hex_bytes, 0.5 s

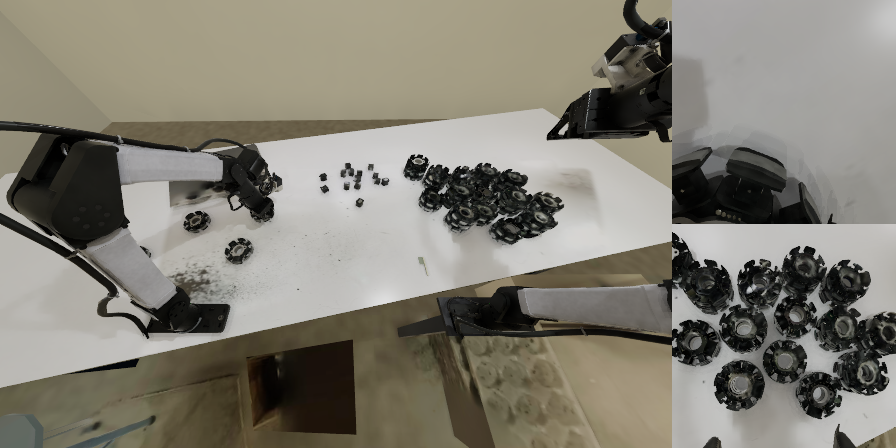R 455 217 347, 21 80 56, 98 -13 -18, 48. L -255 549 403, 11 98 14, 82 -1 -57, 34. Camera 573, -1 84 54, 100 1 0

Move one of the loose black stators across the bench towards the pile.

8008008008008008007B9924A855AA7D07FA874FFF
